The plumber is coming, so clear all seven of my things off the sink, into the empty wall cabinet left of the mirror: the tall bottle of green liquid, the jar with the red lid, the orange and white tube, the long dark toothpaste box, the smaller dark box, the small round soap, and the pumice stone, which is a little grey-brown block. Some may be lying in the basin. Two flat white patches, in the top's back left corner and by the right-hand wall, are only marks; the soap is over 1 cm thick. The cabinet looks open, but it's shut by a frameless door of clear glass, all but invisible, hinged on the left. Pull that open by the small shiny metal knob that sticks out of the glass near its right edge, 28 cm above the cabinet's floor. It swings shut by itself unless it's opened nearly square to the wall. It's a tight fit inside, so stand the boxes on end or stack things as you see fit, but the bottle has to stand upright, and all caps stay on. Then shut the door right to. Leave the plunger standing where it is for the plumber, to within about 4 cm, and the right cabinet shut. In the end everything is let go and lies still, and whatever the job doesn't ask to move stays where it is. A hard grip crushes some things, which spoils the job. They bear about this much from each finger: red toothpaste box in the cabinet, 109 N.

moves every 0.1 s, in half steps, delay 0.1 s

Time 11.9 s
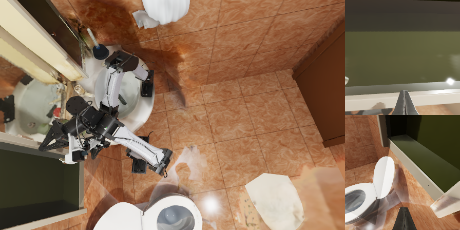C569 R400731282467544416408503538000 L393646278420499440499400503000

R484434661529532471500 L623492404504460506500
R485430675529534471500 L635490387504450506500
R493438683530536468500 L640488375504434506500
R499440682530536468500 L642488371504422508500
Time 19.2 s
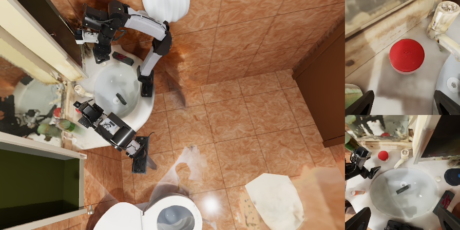C569 R409681397441580490484501599092 L374751350438566543557501582087

L477462527511508511500
L475462527511506511500
L479468525509506512500
L485478517506504508500
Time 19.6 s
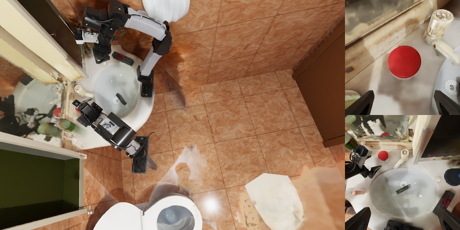C569 R409681397441580490484501599092 L372747353437562547559500580087

L494492508
hold
hold
hold
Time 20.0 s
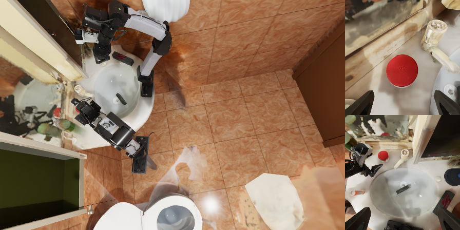C569 R409681397441580490484501599092 L371746354436560548560500580087

hold
L486502509502500502500
L475506517504500504500
L463520524
L459528524502498502500
L461528522
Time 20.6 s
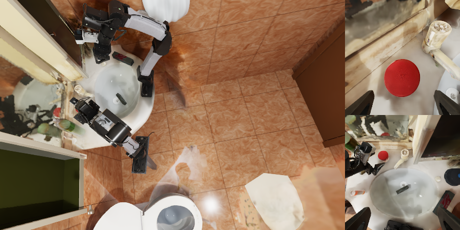C569 R409681397441580490484501599092 L367749356436560548560500580087

L465522520
L473516515500500502500
L479514511
L488508507500500500494
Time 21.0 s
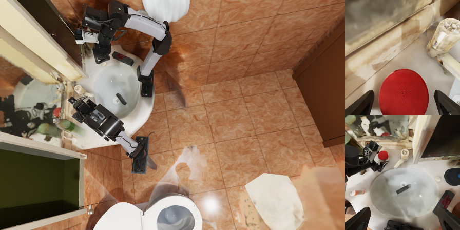C569 R409681397441580490484501599092 L362754359436560548560500580087

L496506502500500500494
L498502498500500500488
L500502498500500500488
L500504498500500500488
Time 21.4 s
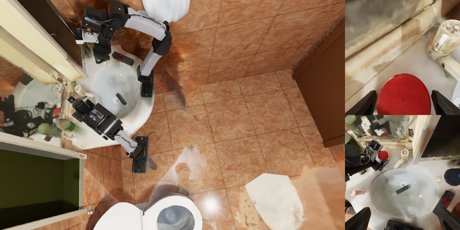C569 R409681397441580490484501599092 L361754360436560548560500580076

L500504498500500500488
L502504498498500498488
L502504498498500498488
L502504498498498498488
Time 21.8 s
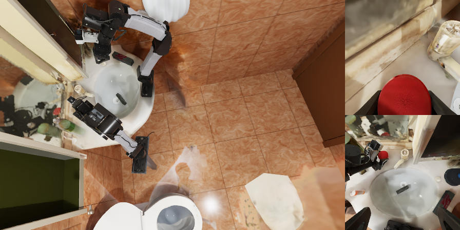C569 R409681397441580490484501599092 L361754360436559548560500580061

L502504498498498498488
L502504498498500498494
L502504498498498498494
L506498492496498494494
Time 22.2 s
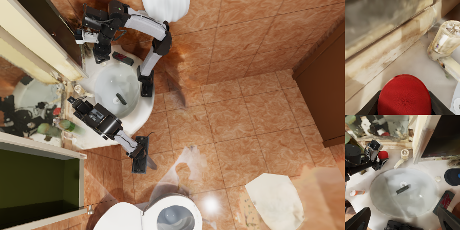C569 R409681397441580490484501599092 L361754360436559548560500580059

L509490488494496490504
L535482476491494484500
L558476465489492479500
L588456448489492477500
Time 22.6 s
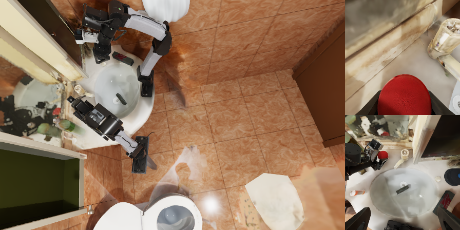C569 R409681397441580490484501599092 L362753359438563547560500580059

L603446435489490477500
L612448416489490475500
L613458400489488473500
L605472385489486473500
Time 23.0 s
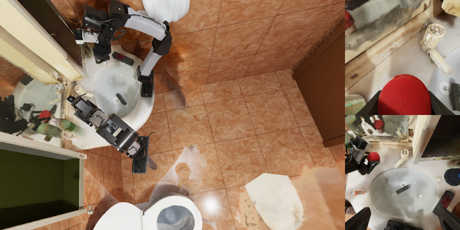C569 R409681397441580490484501599092 L373739352441567545558497581059

L600480375489484473500
L593486363489482473500
L597490361491482472500
L601488359491480476500
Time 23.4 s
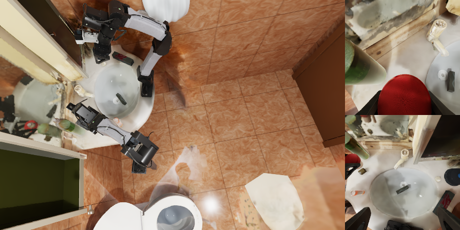C569 R409681397441580490484501599092 L384727332439570537548496587059

L601484361493480480500
L597476363493476486500
L594466369494474492500
L576456380494468500500
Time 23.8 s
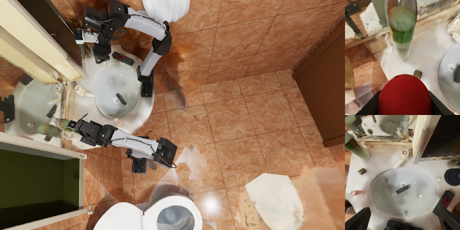C569 R409681397441580490484501599092 L395720307435573523530496595059

L563452387494464506500
L539460394492462508500
L519464397492460510500
L493470398493464512500
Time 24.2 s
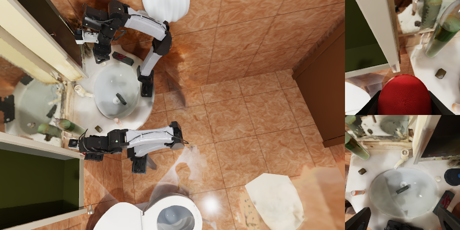C569 R409681397441580490484501599092 L400713287428569502504501600059

L473470391495464514500
L459480396497472514500
L451482400497478516500
L460482426497486514500
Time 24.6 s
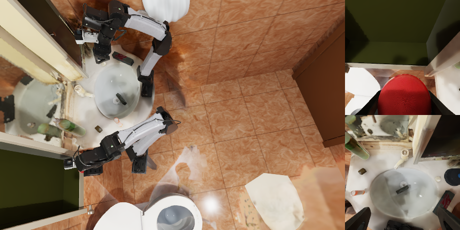C569 R409681397441580490484501599092 L399713268430570484478501598059

L469484443497492514500
L477480471497498512500
L483472487495502514500
L486472501493506514500
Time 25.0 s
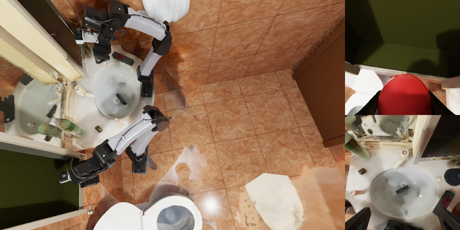C569 R409681397441580490484501599092 L396715259433571480471499596059

L488472501493506512500
L490474500495504512500
L490474502494504510500
L492476502494502510500
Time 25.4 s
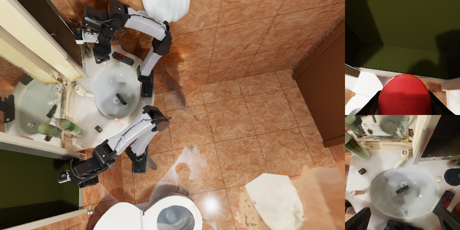C569 R409681397441580490484501599092 L395714259431569480472499596059

L496480502496502508500
L498488502498502506500
L498496502
hold
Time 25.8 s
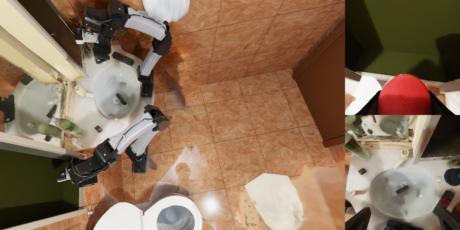C569 R409681397441580490484501599092 L394712259428566480473500596059

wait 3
L490498490498498500500
L477494483496496502500
L455496474496496504500
L440500467496494504500
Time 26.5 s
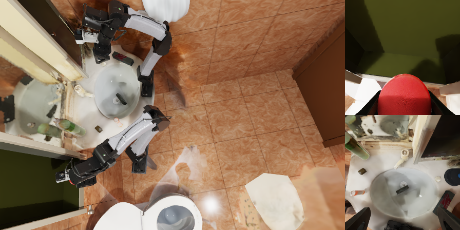C569 R409681397441580490484501599092 L392711258427565479473501596059

L430508467498494502500
L426512468498494502500
L434514469496494502500
L441518471496494502500
